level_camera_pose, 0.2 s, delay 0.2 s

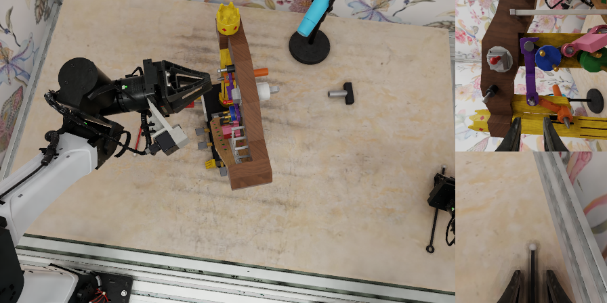R 521 750 124, 23 70 67, 95 0 -32, 27. L -43 485 248, 99 -4 16, 4 100 0, 23. Camera 764, -1 97 25, 100 1 0
R630688281523570567595500468027 L489621312599496516504600500023

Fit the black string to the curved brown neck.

R630688281523570567595500468000 L489621312599496515504600501023
